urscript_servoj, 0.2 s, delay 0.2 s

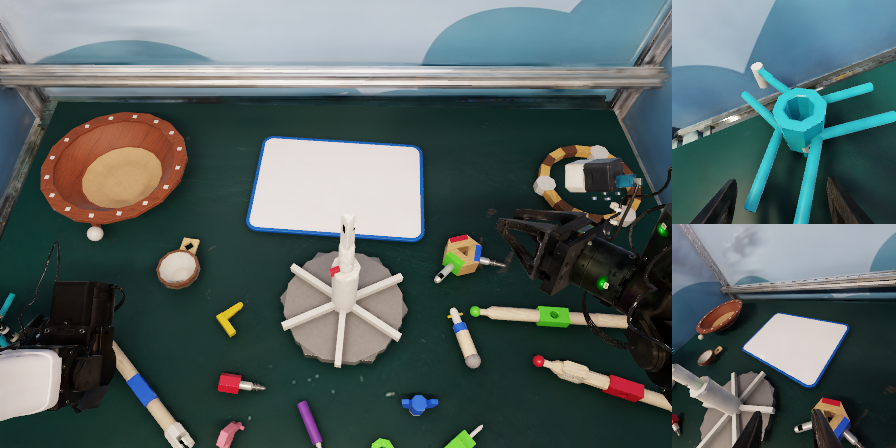R joints -5 63 31 9 -42 4, 333 -220 197, 73 61 -30, 52 -79 -32, 33. L joints 0 86 20 -2 -60 -53, 216 453 34, 19 87 -46, 94 -30 -18, 67. Camera 4 10 703, 54 -1 -84, -1 -100 1
servoj([-0.0821, 1.1049, 0.5471, 0.1531, -0.7399, 0.0635]) # right
rq_move(169) # right
servoj([0.0042, 1.5006, 0.3500, -0.0314, -1.0475, -0.9315]) # left
rq_move(79) # left

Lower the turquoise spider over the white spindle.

rq_move(167) # right
servoj([0.0041, 1.5012, 0.3500, -0.0313, -1.0421, -0.9312]) # left
rq_move(255) # left
